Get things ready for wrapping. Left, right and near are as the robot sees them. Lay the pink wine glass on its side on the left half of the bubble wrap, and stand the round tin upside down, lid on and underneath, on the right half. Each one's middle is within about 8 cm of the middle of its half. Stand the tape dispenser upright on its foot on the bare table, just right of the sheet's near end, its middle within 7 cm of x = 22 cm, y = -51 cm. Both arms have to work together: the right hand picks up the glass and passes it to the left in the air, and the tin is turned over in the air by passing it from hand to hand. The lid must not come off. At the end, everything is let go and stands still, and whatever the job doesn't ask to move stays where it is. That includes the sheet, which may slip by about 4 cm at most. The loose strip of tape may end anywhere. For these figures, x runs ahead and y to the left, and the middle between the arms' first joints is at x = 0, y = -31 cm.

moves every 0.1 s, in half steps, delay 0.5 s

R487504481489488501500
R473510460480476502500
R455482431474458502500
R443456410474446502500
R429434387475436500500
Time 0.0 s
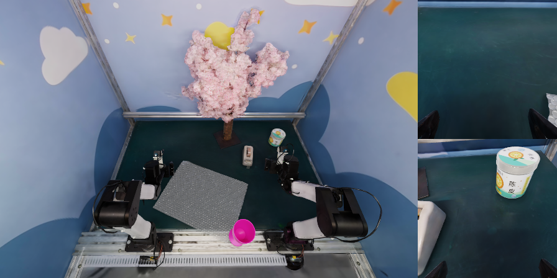C551 R592702381505552585600500494095 L436709379496551586600501504095

R417424372475430500500
R410434357472426497500
R404446347470424495500
R406462343469426492500
R407468340470426488500
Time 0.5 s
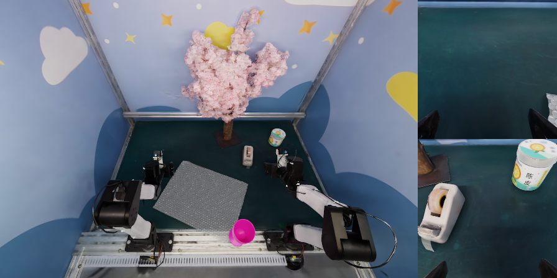C551 R587697372490558581599500512095 L436709379496551586600501504095

R423476343472434483500
R440478348476442476500
R447482352480448477500
R451488358480454477500
R457492366486456479500
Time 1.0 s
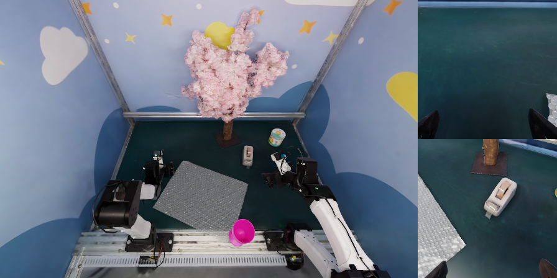C551 R572679350461564566586498552095 L436709379496551586600501504095

R462490376490462480500
R467492386494466481500
R467492393497468484500
R474496405499474485500
R475498414500476487500
